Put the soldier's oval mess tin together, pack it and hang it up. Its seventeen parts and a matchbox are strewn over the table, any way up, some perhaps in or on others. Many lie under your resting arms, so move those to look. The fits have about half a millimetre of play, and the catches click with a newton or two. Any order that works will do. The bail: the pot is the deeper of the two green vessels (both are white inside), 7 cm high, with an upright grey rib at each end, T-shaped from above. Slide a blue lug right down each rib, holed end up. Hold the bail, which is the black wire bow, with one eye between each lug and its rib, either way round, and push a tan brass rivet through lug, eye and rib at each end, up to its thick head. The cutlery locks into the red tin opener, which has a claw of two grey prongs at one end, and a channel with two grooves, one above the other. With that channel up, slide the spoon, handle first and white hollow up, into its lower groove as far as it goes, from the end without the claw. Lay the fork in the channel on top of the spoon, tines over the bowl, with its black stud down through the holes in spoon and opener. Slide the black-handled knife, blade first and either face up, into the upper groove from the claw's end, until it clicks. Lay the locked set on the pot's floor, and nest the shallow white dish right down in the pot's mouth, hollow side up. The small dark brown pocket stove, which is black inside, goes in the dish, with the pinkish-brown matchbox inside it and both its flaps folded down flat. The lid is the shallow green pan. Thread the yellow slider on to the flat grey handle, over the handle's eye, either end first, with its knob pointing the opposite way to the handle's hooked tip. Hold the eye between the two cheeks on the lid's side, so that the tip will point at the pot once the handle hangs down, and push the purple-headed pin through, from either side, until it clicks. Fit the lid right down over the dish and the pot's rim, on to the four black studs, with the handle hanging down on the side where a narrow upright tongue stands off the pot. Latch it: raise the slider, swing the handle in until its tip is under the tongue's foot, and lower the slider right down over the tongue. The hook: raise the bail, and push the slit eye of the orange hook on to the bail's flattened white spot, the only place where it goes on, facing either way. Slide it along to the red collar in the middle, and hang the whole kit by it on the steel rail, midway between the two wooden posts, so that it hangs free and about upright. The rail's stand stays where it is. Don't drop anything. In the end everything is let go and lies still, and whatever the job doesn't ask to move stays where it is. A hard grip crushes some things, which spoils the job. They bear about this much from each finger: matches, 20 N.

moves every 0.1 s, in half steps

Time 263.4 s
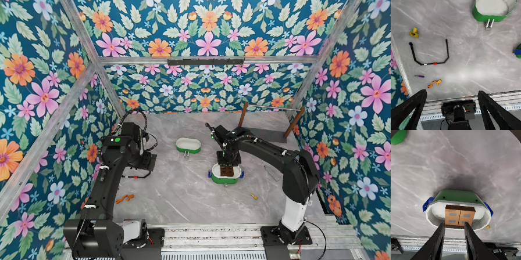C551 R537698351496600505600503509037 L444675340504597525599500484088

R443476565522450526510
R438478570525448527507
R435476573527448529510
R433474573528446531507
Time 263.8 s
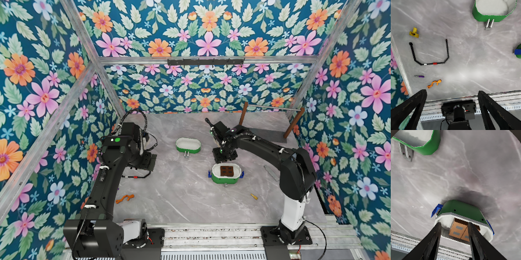C551 R531699358486598511594510532049 L444675340504597525599500484088

R431474574528446532510
R429476576530446532506
R427478575530446532510
R425478575531444534507
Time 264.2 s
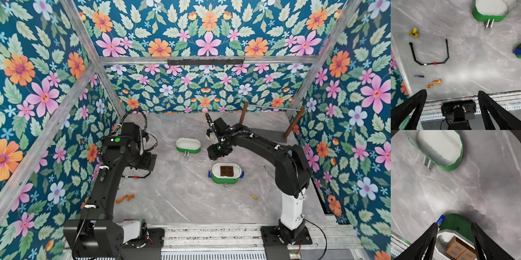C551 R524700367473595514583515554062 L444675340504597525599500484088

R425480575531444534510
R425480575533444535506
R425482575533444535510
R425482573533444535507
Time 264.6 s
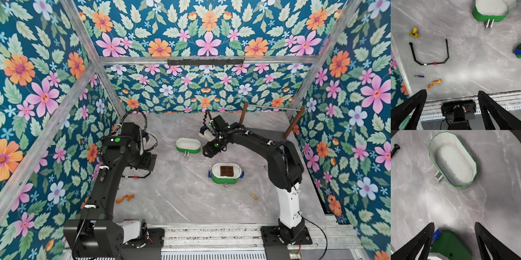C551 R517704375459590515565518574074 L444675340504597525599500484088

R425484573533444535510
R426484571533444535506
R431482565533446535510
R437480558530450532507
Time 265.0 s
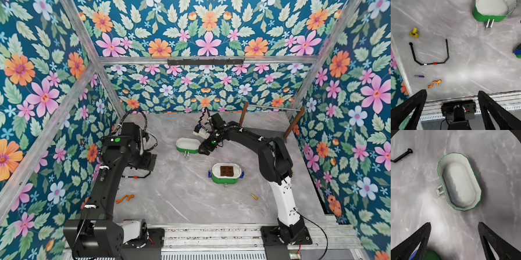C551 R509708384446583512544516588086 L444675340504597525599500484088

R443476548526456531500
R457468535520468526500
R462468529518472523506
R467468526517476521506
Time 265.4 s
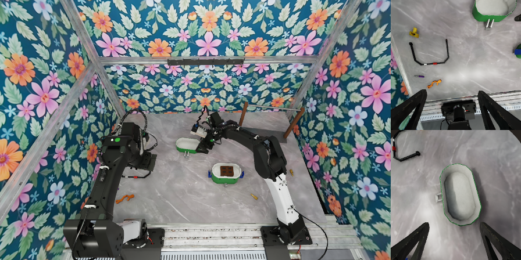C551 R504709388439578509531512594092 L444675340504597525599500484088

R468472528517478519500
R473478525512480518500
R473478525512480518500
R475478524510480518500
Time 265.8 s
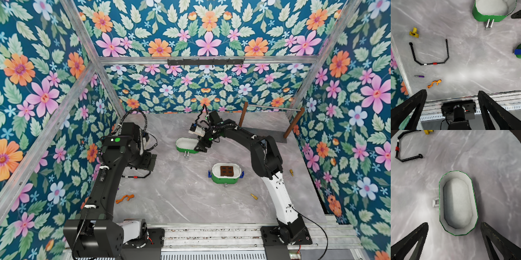C551 R502710391435576508523509597093 L444675340504597525599500484088

R476478520510482516500
R481476515508486515500
R486476509505488513500
R487474507505490511500
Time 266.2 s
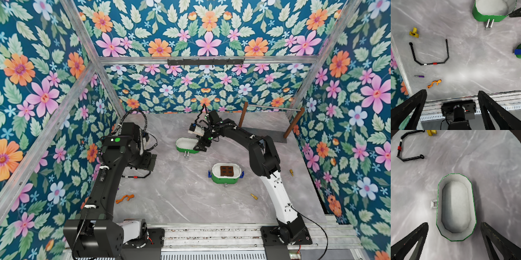C551 R500710393433574507518508598093 L444675340504597525599500484088

R490472509505492511500
R490474509505494511500
R489474507503494512500
R491478506502496510500
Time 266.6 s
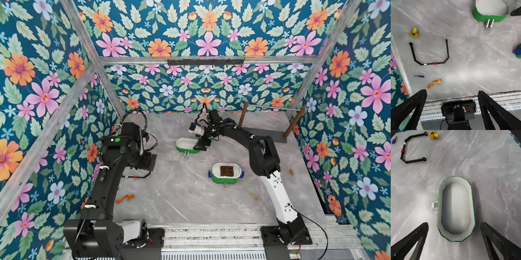C551 R499708393431572506516507598093 L444675340504597525599500484088

R493484506504498507500
R496494501
hold
hold
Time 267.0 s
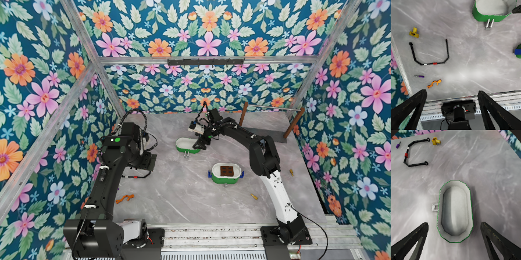C551 R499707394429570506515507599093 L444675340504597525599500484088

hold
hold
hold
hold
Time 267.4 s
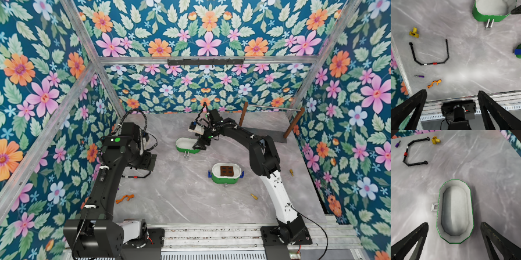C551 R499708394429570506515507599093 L444675340504597525599500484088

R500494500
R500494500
R484506502
R470518503500498500500
R472518504
R468530505
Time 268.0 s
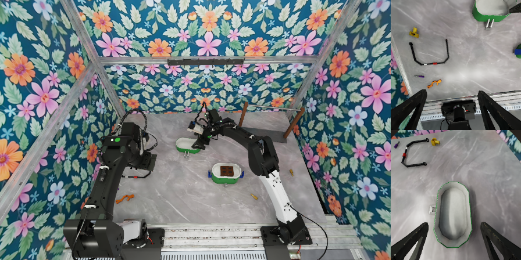C551 R497708395429570507515506599093 L444675340504597525599500484088

R469538499
R472532502
R472530504
R475524506
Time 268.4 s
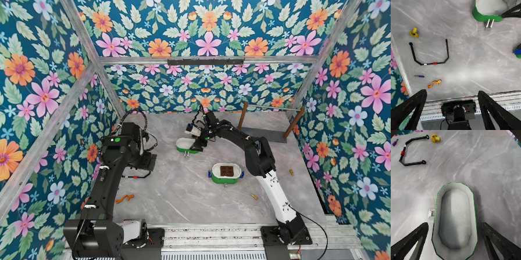C551 R494712394429570505514507599093 L444675340504597525599500484088

R477522507
R479524507
R479526505
R479526505
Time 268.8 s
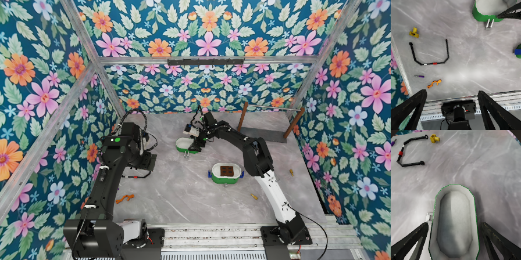C551 R492714395428570505514507599093 L444675340504597525599500484088

R479526505
R482522504
R487518505
R491516506
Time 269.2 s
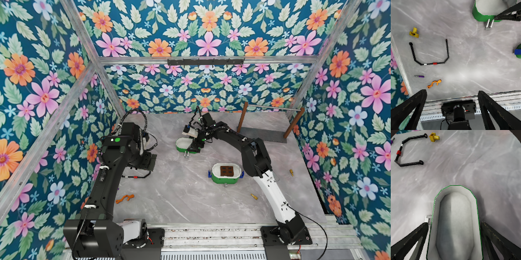C551 R490715394428570505514507599093 L444675340504597525599500484088

R491514506
R493514506
R493516504
R494514501
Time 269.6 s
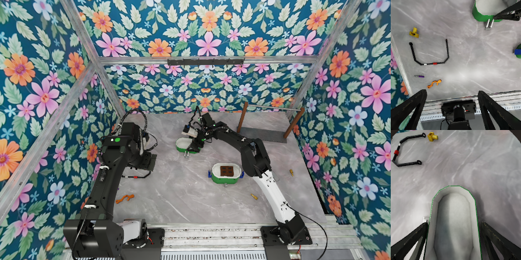C551 R490716395429570506514507599093 L444675340504597525599500484088

R496510499
R496502501
R499496502
R500496502
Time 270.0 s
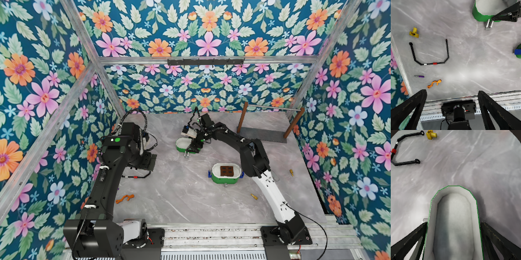C551 R489717395429570506515507599093 L444675340504597525599500484088

hold
R502500500500500500460
R502500500500500500460
R502500500500500500460
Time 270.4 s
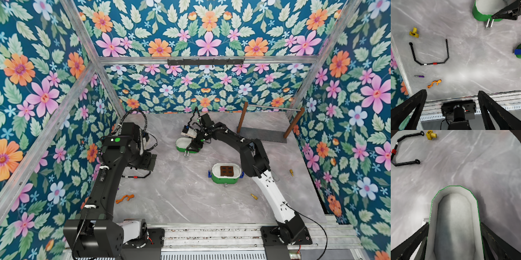C551 R489717395429570506515507599082 L444675340504597525599500484088

R502500500500500500460
R502500500500500500460
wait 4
R506472499498502500490 L528498498501496485500
R512444497497504503490 L555496497501492469500
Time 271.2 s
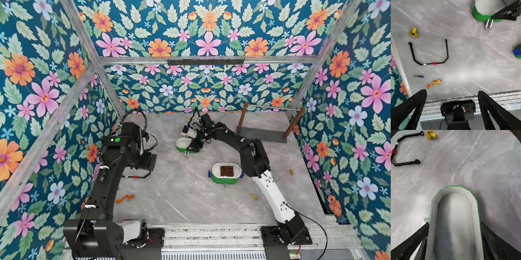C551 R489717395429570506515507599082 L445675340506597525599497485088

R523430482486512511490 L577496494500490455500
R533416466475520518490 L589494494500488447500
R538406458469526528490 L595492492501486444500
R532400468469528536490 L597488494503486442500
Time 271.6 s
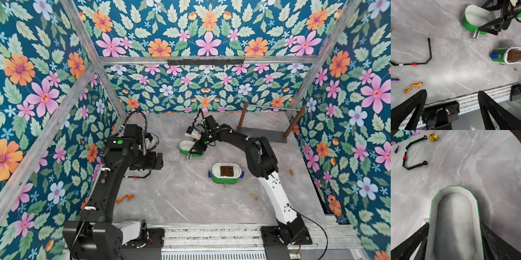C551 R495714387428570503525521595082 L456675339526593525597475491088

R525396476473530541490 L598486496502486440500
R521396477473530543490 L596484498502484440500
R519396475473528543490 L597482500502484438500
R517394476476528545490 L597478500502486438500
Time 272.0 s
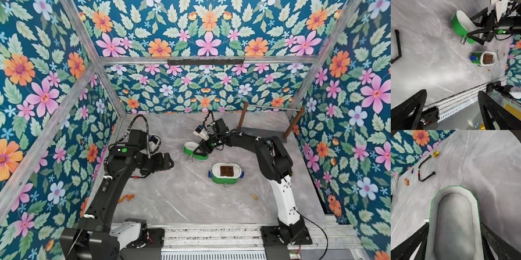C551 R501709382422562504535539585082 L467675338545585527589454497088

R519394475476528545490 L595474502504486437500
R523396474475528543490 L596472504504486437500
R523394474475528543490 L594470507504486437500
R523396476475528543490 L594468509506486437500
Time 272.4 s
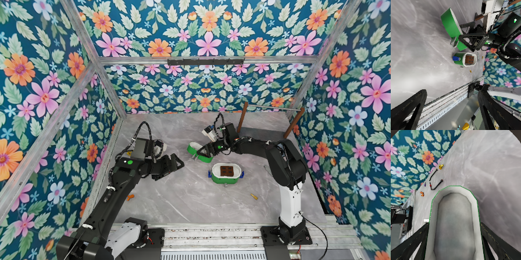C551 R507702374414550510543560568082 L482676336566569531571430505088

R525398476475528543490 L593464511506484437500
R525400476475528543490 L591460512506484437500
R527400475475528543490 L590452514508484437500
R529400473475528543490 L588450516510482436500
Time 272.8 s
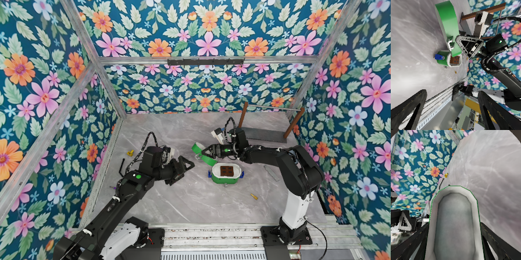C551 R513695368410539517542577548082 L495677335579551535550414511088

R529400475477528540490 L586446517512482436505
R531404474477528540490 L583442520512478436505
R533408474476530538490 L582436524513476433500
R536412477476532538490 L580434525513476431500
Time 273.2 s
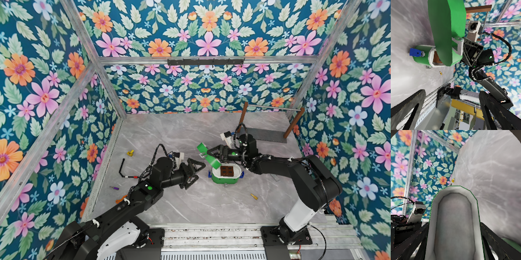C551 R518688361408530523536588530082 L507677334586533539530406514092

R536412477476534536490 L575434524512474429500
R534412480476534536490 L569426521514474429500
R525426492486526528490 L543420519515478441500
R523432493488524527490 L515418519516482455500
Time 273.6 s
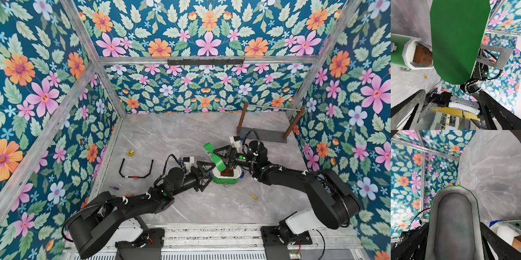C551 R524680355408522534526596509082 L520677335588512546505401516092

R523440493487522526490 L495422515517486465500
R526444488487522524490 L494446508513490476500
R518446496494516520490 L495466503509494486500
R515448501498516517490 L496478501506496490500
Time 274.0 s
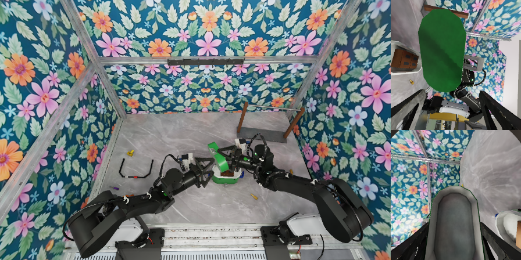C551 R527677353410518540519598498082 L520670337586501551495401511092

R512454499497514515490 L500486498504498493500
R513458495497514515490 L501490498
R513456493499512515490 L501496498
R511462493499510513490
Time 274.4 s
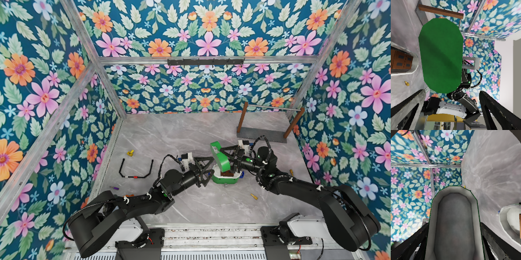C551 R529674352412516545514599492082 L519668337585497552491401509092

R511462493499510513490 L502506500
R509464494498510511490 L501508498
R507470494500508508490 L501506498
R504476499501506506490
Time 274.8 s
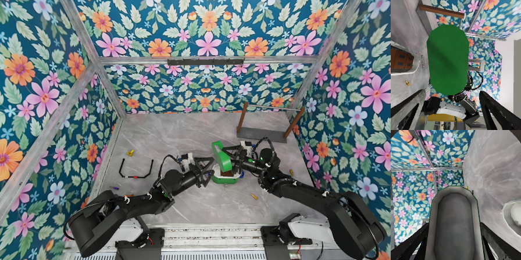C551 R530672350413514547510599489082 L520669337585498552492401509092

R502480501503504503490
R500482502505502503490
R500480500505502503490
R500478500507502503490
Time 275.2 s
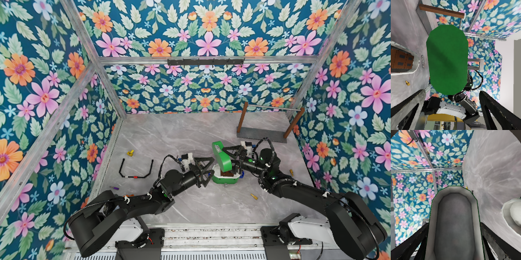C551 R531672350413514548509599487082 L520669337585498552492401509092

R500480500507502503490
R500482500507502503490
R499490502
R499492502
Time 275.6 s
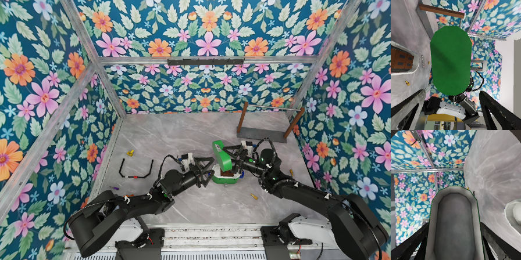C551 R531670350414513549509599489082 L520669336585498552492401509092

R499492502
R499494502
R498492500
R498494500
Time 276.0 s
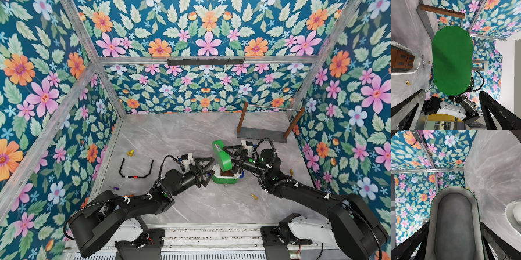C551 R531670350414512549508599490082 L520669336585498552492401510092

R500496500
hold
hold
hold
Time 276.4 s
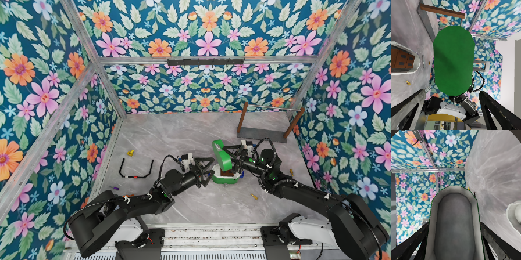C551 R530670350414512549508599490082 L520669336585498552492401510092

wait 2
L517498510500502500500
L531498517
L536496520500504498500
L536486520
L531478519504502493500
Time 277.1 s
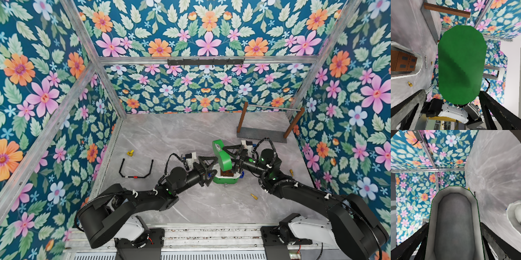C551 R530670350414512549508599490082 L524672339586502551495401512092

L531476517504502493500
L526476514504502493500
L517478510504500493500
L519476510504500493500
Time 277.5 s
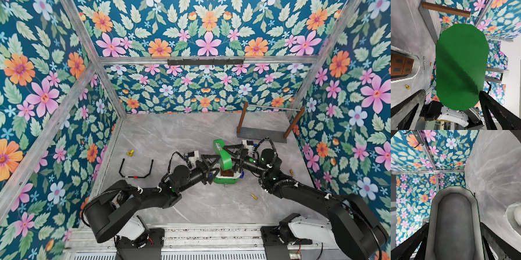C551 R531669351415512551508599490082 L526672341586502551495401512092

R495500495 L523476511504502493500
R495500495 L527476512504502493500
R492500492498494500490 L529476512504504493500
R489502488498492500490 L526476506505504495500
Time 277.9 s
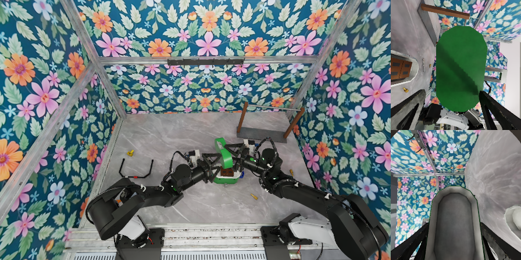C551 R533669353417512554507599490082 L528672343585501553494401512092

R486500485498488500490 L523478503505506495500
R483502481498486500490 L520478499503506495500
R483502481498486500490 L520478499503506495500
R483502479498486500490 L520480497503506495500
R483504479498486499490 L520480497503506495500
R483504479498486499490 L520480497503506495500
R483504479498486499490 L520480497503506495500
R483504479498486499490 L506480492503506495500
R483504479498486499490 L492482485503506495500
R483504479498486499490 L494482485503506495500
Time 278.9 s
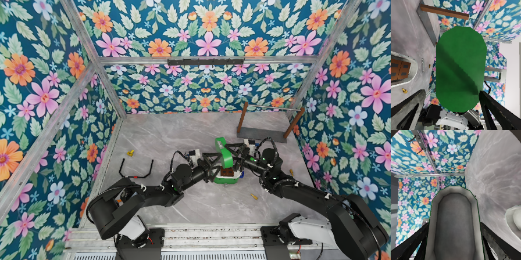C551 R532669353416511554507599491082 L527671343585501553493401511092

R483504481498488499490 L485484481503506495500
R489504488498492499490 L483486481503506495500
R494504493 L479488482503506497500
L485488487501504498500
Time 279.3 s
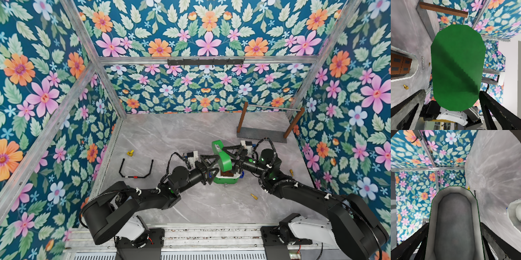C551 R530670349413512547508599490082 L525670340586499552493401511092

R504500509 L487488489
R508496515500508500490 L486496491
R508494515502508501490 L481502490
R508496515502508501490 L479504490
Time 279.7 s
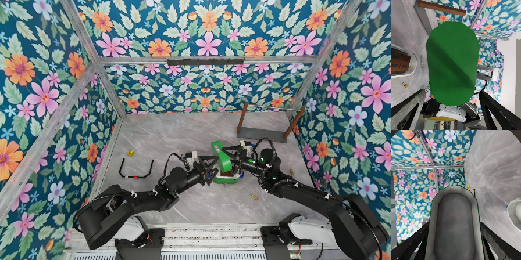C551 R530670349412512546509599490082 L524669338586498551492401510092

R507498511500508502490 L480502492
R506498509500506502490 L485502495
R506498507 L491502498
R503498505 L494502499
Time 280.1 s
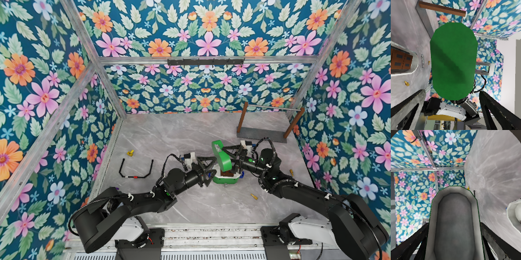C551 R530670350413512548509599490082 L522669337586499551492401510092

L494502499
L494500499
L494500499
R500506500 L496498501
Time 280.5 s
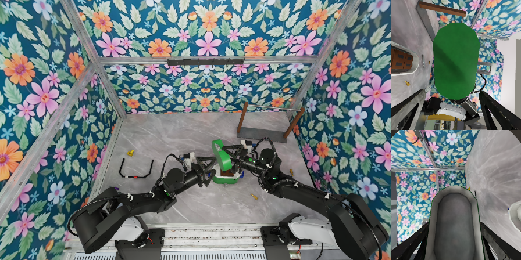C551 R530669350413511548507599491082 L522669337586499551492401510092

R500504500
R501504498
hold
hold
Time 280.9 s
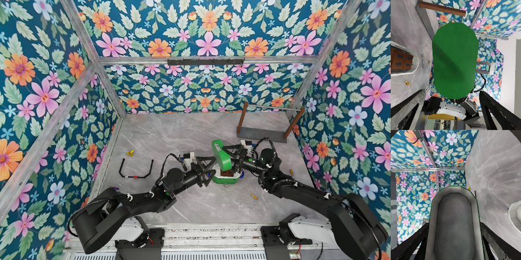C551 R530669350413511548507599490082 L522669337586499551492401510092

hold
hold
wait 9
L514500507
L526498514
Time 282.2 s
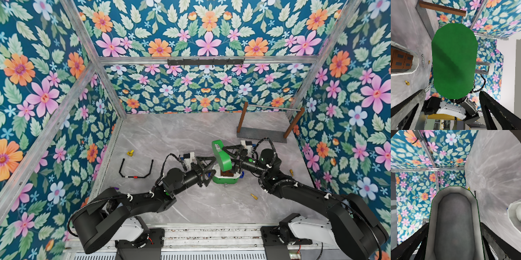C551 R530669350413511548507599490082 L522670337586499551493401511092

L528498516
L533488519
L531482517505498495500
L530482516505498495500
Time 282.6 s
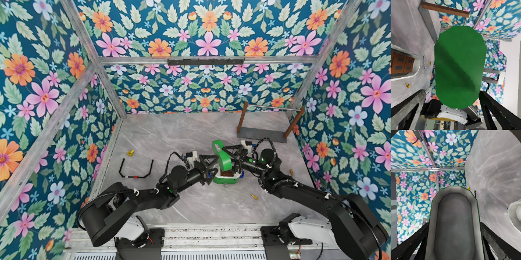C551 R530669350413511548507599490082 L525671340586501551494401512092

L527482512505498495500
L527478510505500495500
L529476510505500495500
R495500497 L531476509505502495500
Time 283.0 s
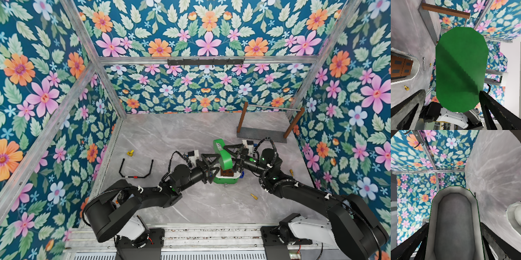C551 R532669352415511551507599490082 L527671342585502552494401512092

R495502495 L529478508505502495500
R492502492 L526478504505502495500
R489502488500492498490 L525478500507504494500
R489502488500492498490 L522478499507504494500
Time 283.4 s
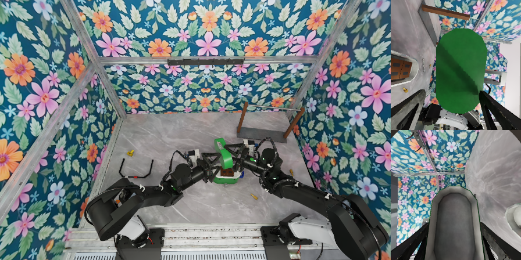C551 R532669353416511553507599490082 L527671343585502553494401513092

R489502488500492500490 L522478499507504494500
R489500486502490500490 L522478497505504495500
R487500487502490500490 L522476497505504495500
R487500487502490500490 L522478497505504495500
R487500487502490500490 L522476497505504495500
R489500486502490500490 L508478492505504495500
R489500486502490500490 L496478484505504495500
R487500487502490500490 L496478484505504495500
